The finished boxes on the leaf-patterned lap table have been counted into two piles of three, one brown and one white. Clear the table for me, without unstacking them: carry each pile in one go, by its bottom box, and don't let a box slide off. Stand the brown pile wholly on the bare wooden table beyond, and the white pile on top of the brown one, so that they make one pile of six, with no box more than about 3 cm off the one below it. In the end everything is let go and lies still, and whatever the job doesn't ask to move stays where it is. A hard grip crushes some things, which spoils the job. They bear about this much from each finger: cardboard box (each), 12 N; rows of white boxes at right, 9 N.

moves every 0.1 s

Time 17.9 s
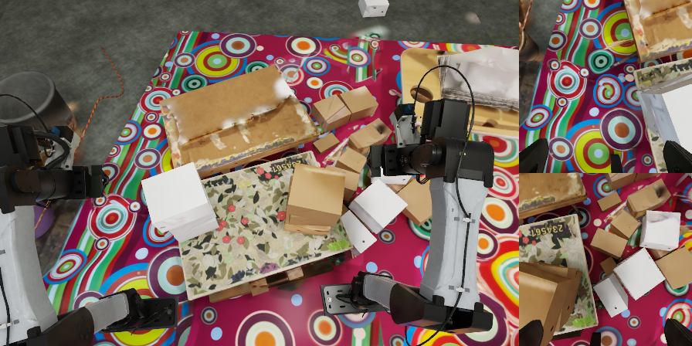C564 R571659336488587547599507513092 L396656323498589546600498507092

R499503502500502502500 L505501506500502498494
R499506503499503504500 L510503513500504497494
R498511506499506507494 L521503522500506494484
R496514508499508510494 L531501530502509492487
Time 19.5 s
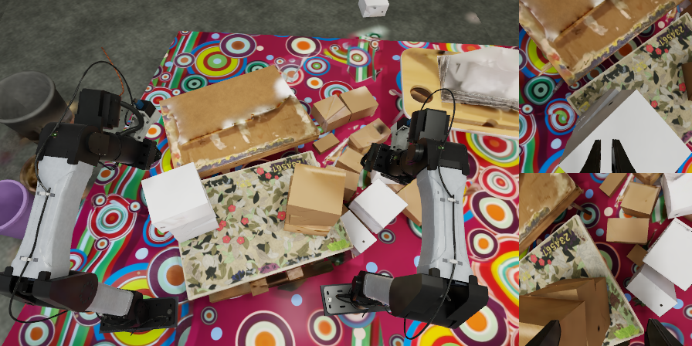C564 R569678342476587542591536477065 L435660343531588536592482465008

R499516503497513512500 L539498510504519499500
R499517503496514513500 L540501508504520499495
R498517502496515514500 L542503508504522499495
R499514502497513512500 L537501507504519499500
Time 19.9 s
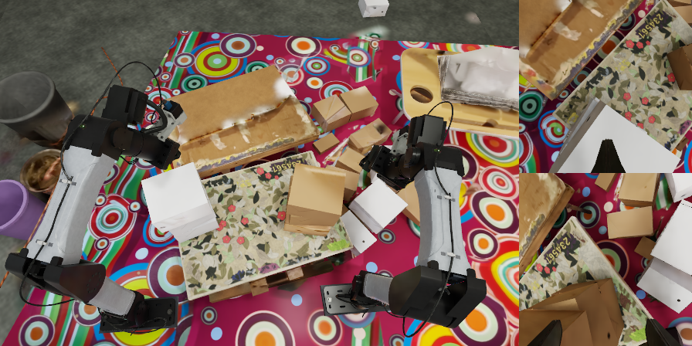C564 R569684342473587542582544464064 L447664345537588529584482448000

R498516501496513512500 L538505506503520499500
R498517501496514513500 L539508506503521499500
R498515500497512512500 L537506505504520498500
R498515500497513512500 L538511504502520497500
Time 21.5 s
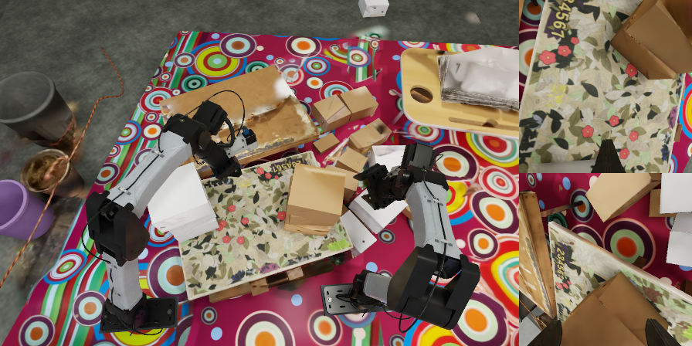C564 R566705339460581543540558428064 L484693345551586492545466418000

R493511495498510512500 L537523494490505490500
R494505496499508510500 L531518495492504492500
R493504496499508510500 L530518493490502492500
R493504497500508510500 L529517493489500492500
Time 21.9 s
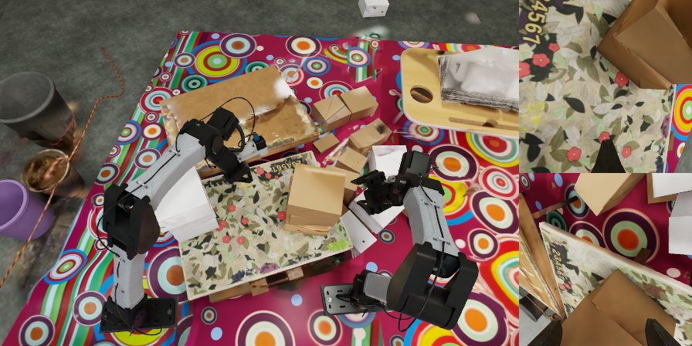C564 R564709338456579543529557423064 L491701344555582483541456420000

R493505496499508511500 L530519492488500492500
R493503496500508510500 L527519491488500493500
R495498499501506507500 L521511493491500494500
R495497498501505506500 L518507494492500494500
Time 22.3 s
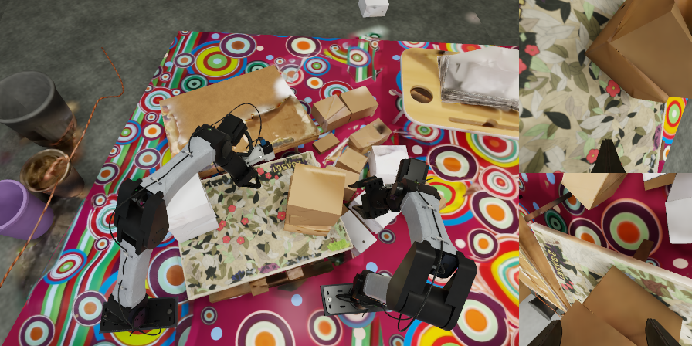C564 R563713336453577543519556420064 L497707342558578476540447426000

R495496500502504506500 L517507495493500495500
R495497499502504506500 L518508495493500495500
R496497499501504506500 L517508495494500495500
R497497500501504505500 L516505496495500495500
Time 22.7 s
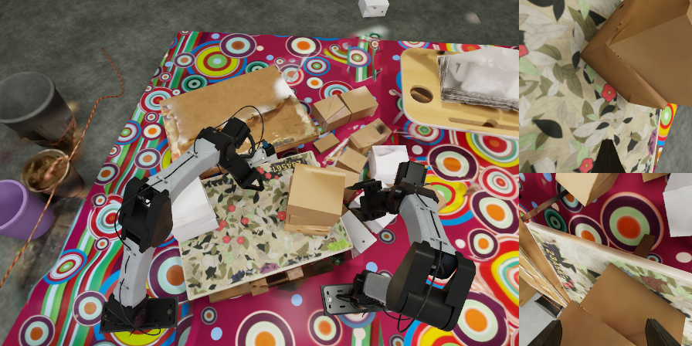C564 R561714335451576543514556418064 L499710342560575473540442429000

R497496501502503504500 L515505495495500496500
R497497500502503504500 L514507495494500496500
R497497500502503504500 L514508495494500497500
R498495501502502504500 L512506495495500497500
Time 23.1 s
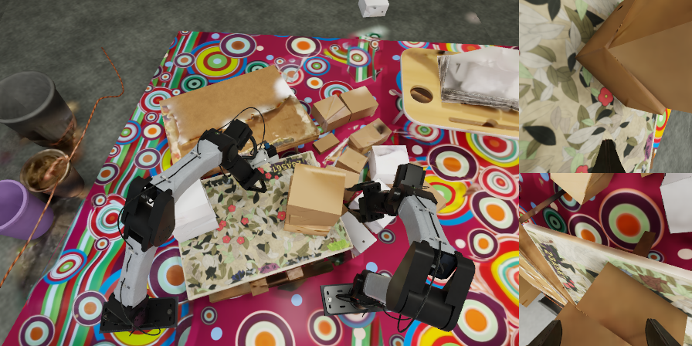C564 R561715334450575543511555417064 L501712341561573471541439432000

R499493502503502503500 L511503497497501497500
R499493502503501502500 L509500497498501496500
R499494502503501502500 L509500498498501497500
R499494502503501501500 L508501498498501497500
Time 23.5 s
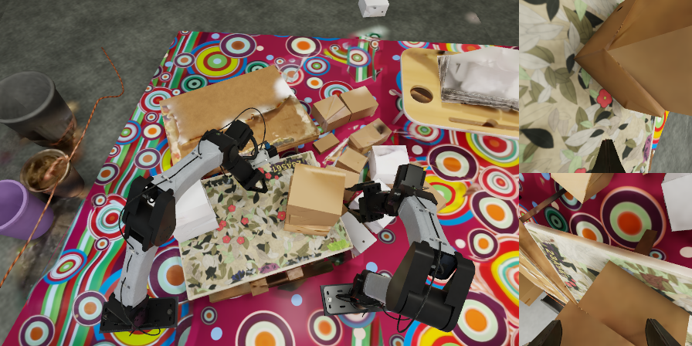C564 R560715334449574544510555417064 L502712341562573471541438433000

R500495502 L508501497498502497500
R500496501 L507500498499502497500
L506498500
L504496501
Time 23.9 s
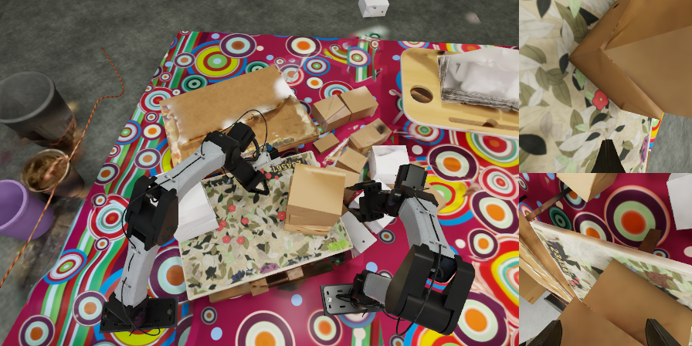C564 R560713335449573545509557418064 L503713340563571468539436434000

L502496502
L501498502
L500498501
hold
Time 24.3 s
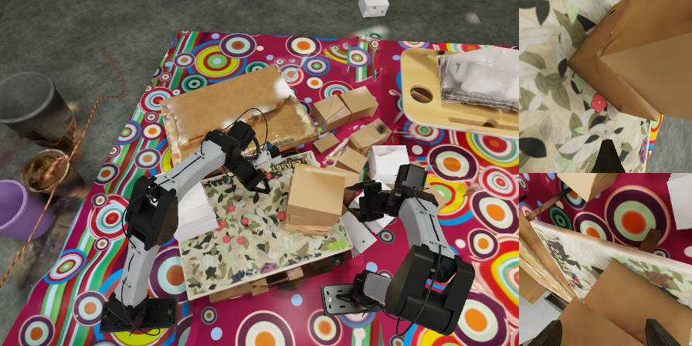C564 R560713335449573546509557418064 L504712340564570469538436433000

hold
hold
R500502499499501502500 L503502500499499500500
R499503498498503503500 L507502500498498500500
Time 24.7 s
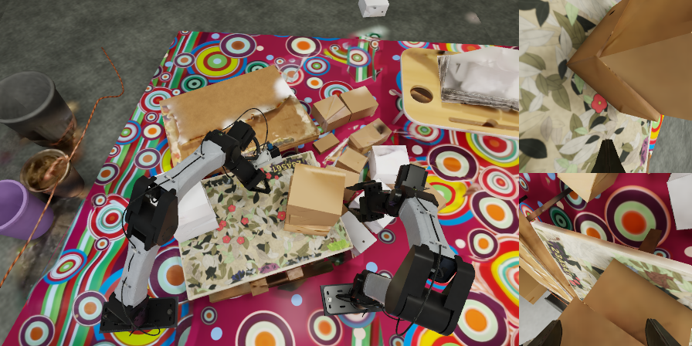C564 R560713335449573546508557418064 L504712340564570469538436433000

R497506495497505506500 L513505498495497499500
R494509492496506509500 L518508497492496499500
R484514486494505511500 L520514493488495499500
R474516483494504513500 L521517491485495499500
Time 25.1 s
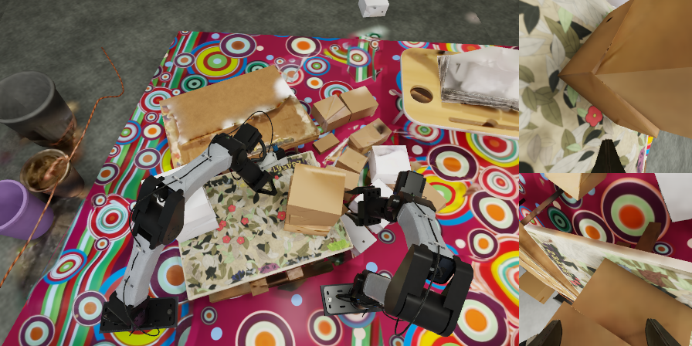C564 R559717332446570547499555416064 L510715339566567466537432437000

R475513485494502511500 L516513491487495500500
R474511487493502511500 L516512491487495500500
R475509490494503511500 L515510492487495500500
R480507491495502509500 L512508494489496500500
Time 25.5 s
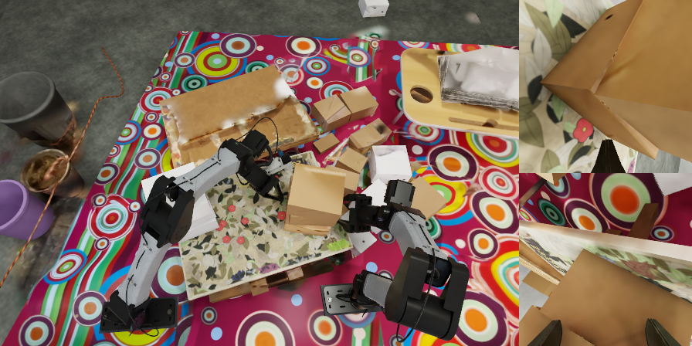C564 R552721328441567545491550414064 L515720337567563461539425447000

R484506493494503509500 L510509494490496501500
R486505496494503508500 L510508494491496500500
R488504496494502507500 L509506496492497500500
R490504495494501506500 L506506495492497501500
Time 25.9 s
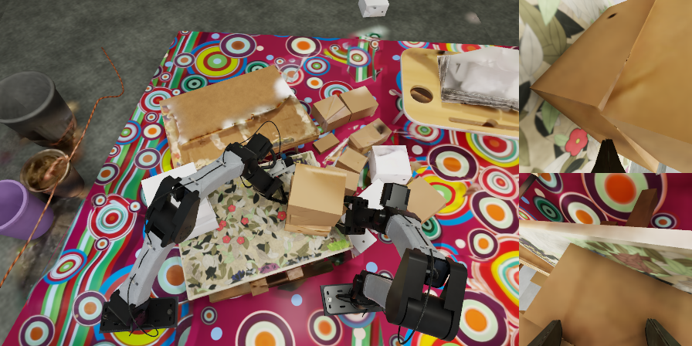C564 R550722328439565545484546413064 L517723336569559458539421453000

R490503497496500505500 L506504494494498501500
R488502497498499504500 L507501493495499500500
R488501496498498504500 L507500493496500500500
R488500495498497504500 L508498492497501499500
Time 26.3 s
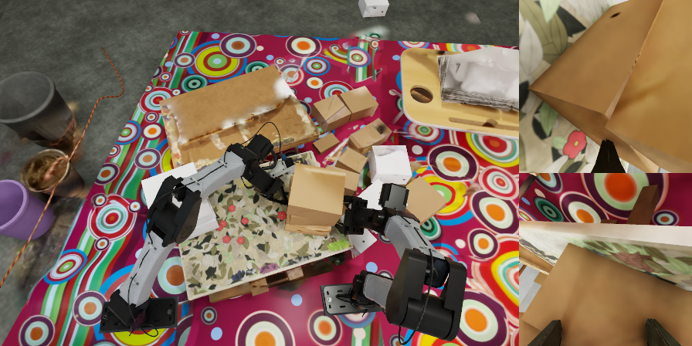C564 R549722328439564546482545413064 L518723335569559458540420455000

R486498495498496505500 L510497490497502498500
R485497495499495506500 L512496488497502497500
R484496495499495507500 L512495488497503497500
R484496495499495507500 L512495487496503497500
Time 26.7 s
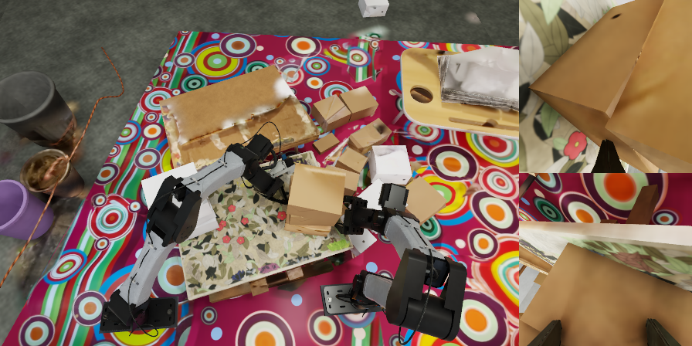C564 R549722328439564546482545413064 L518723336569559458541421455000

R484496495499495506500 L512495487496503497500
R484496495499495506500 L512495487496503497500
R484496495499495506500 L512495487497503497500
R484496495499495507500 L512495487497503497500
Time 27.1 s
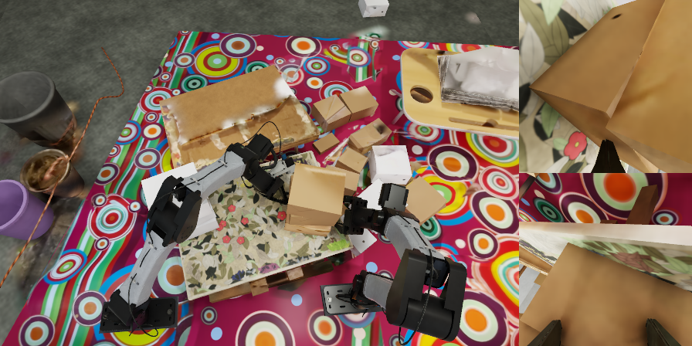C564 R549722328439565546482545413064 L518723336569559458541421455000

R484496495499495507500 L512495487497503497500
R484496495499495507500 L511495487497503497500
R484496495499495507500 L511495487497503497500
R485486499501494507500 L511489486495504497500
R485476503503494507500 L511482486494505496500
R486470505503494506500 L512471487496505494500
R487468507505494505500 L514465490500505492500
